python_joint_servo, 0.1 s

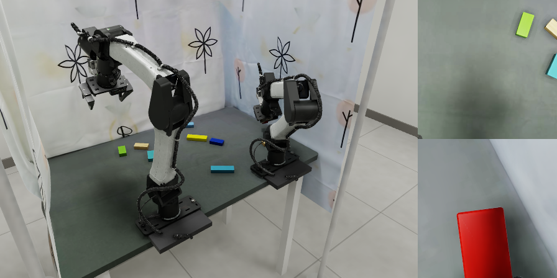R joints -29 46 23 -31 6 -8, 189 -355 75, 46 -37 -81, -44 -89 15, 28. L joints 12 77 97 -84 6 12, 272 273 303, 44 -1 -90, -1 -100 1, 94. Camera -703 601 762, 69 -51 -52, -60 -80 0
right.servo_j([-0.508, 0.797, 0.397, -0.545, 0.099, -0.134])
right.gripper.move(0.028)
left.servo_j([0.217, 1.345, 1.698, -1.474, 0.104, 0.204])
left.gripper.move(0.094)

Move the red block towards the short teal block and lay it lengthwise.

right.servo_j([-0.395, 0.756, 0.413, -0.627, 0.156, -0.046])
right.gripper.move(0.012)
